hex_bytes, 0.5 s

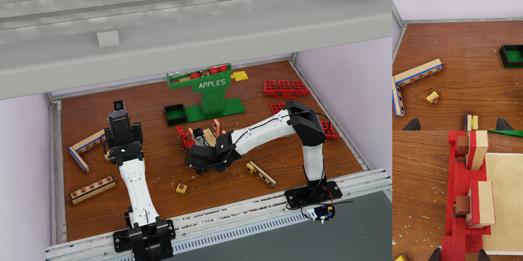R 29 1067 829, -29 72 64, 90 -2 43, 35. L -225 912 828, -20 51 84, 97 -2 24, 65. Camera 1164, 1 74 67, 100 -1 0

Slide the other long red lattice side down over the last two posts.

9BFA4557869088A96451B80080080080080080044D
